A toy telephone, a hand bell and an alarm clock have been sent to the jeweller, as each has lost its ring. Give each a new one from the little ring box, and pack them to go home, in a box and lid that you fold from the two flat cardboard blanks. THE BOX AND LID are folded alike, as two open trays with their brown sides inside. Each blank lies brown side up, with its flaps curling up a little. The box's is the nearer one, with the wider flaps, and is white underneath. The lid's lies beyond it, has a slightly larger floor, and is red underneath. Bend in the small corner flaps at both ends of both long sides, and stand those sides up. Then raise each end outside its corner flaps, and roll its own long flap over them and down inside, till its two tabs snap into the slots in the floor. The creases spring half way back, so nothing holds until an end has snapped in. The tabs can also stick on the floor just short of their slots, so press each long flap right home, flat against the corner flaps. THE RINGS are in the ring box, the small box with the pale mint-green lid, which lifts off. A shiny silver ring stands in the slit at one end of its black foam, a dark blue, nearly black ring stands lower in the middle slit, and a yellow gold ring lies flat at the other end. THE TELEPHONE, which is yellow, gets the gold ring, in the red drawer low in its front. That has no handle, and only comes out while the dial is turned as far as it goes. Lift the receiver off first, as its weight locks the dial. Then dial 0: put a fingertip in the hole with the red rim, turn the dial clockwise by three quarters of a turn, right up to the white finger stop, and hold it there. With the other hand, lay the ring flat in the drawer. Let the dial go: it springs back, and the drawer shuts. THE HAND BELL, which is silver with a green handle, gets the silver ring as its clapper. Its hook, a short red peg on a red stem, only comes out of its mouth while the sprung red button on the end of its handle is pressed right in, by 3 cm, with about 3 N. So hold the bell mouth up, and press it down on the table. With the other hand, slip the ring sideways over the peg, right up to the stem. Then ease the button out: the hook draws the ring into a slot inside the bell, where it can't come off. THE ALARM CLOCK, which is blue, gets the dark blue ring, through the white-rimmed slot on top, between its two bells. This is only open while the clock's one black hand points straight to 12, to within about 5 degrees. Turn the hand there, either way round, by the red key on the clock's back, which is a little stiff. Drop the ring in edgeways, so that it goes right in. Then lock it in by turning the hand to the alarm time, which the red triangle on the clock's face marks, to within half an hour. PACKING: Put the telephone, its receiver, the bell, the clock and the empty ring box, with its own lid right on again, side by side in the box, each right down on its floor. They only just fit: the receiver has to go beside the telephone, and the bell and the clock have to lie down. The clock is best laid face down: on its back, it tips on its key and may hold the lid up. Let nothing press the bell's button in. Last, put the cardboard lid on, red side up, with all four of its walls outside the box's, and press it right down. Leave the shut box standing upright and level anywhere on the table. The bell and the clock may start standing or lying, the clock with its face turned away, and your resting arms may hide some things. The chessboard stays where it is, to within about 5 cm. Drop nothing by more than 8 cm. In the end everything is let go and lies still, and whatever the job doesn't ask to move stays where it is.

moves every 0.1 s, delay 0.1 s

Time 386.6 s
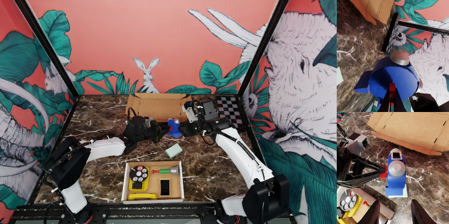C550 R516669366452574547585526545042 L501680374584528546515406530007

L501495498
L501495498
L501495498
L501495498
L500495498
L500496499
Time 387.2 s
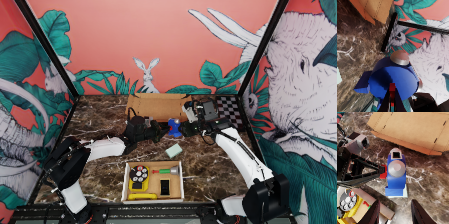C550 R516669366452574547585526545042 L502679374585527546514406530007

L500497499
L499497499
L499497499
L499497499
L499498499
L499497499
L499497499
L499498499
L499498499
L499498499
R496506505499500500500 L499498499
R494511508498499499500 L499498499
R492514510497499499500 L499498499
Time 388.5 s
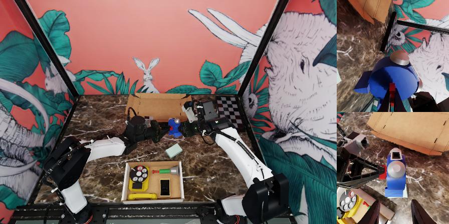C550 R516670367453575546585526545042 L502679374585527546514405529007

R493509507 L499498499
R492503506 L499498499
R492499506 L499498499
R492501506
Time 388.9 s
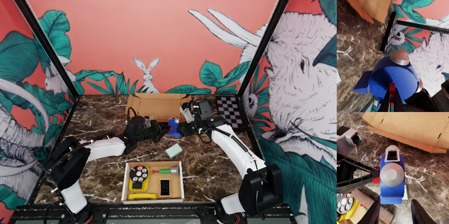C550 R515675368453577543585527544042 L502678374585527546514405529007

R493503506
R494505505 L500502500
R494505505 L500503500
R495504503 L500503500
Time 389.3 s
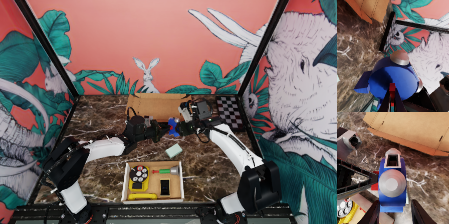C550 R513676370453576544585527545042 L502677374585526546514405528007

R496502502 L500503500
R497500501 L500503500
R498499500 L500503500
R498500500 L500503500
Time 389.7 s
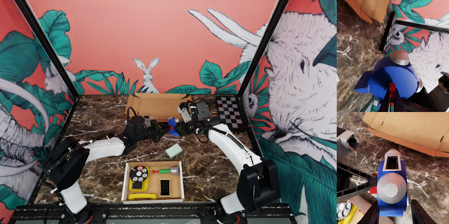C550 R512677371453576544585527545042 L502677374585526546514405528007

R498500500 L500503500
R498500500 L500503500
L500503500
R498500499 L500503500
R498500499 L500503500
L499503500
L500502500
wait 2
R499500500500500500468
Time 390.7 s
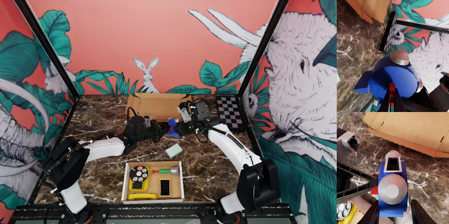C550 R512677371453576544585527545042 L502678374585526546514405528007

R500500500500500500468
R501500501500501500479
R501500501500501500479
R501500501500501500479
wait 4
L500501500500500500514
L500501500500500500514
